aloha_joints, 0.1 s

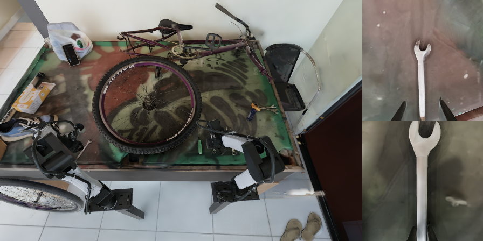R joints 19 86 35 -21 7 18, 269 -238 16, 33 -1 -94, -1 -100 1, 10. L joints 42 106 70 -49 16 68, 288 507 54, 24 -14 -96, -46 -89 2, 33. Camera -171 -30 978, 54 -3 -84, -7 -100 -1
[0.725, 1.853, 1.214, -0.855, 0.271, 1.191, 0.36, 0.323, 1.499, 0.614, -0.374, 0.118, 0.314, 0.11]

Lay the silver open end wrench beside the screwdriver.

[0.725, 1.854, 1.214, -0.855, 0.270, 1.191, 0.37, 0.323, 1.499, 0.614, -0.374, 0.118, 0.314, 0.25]
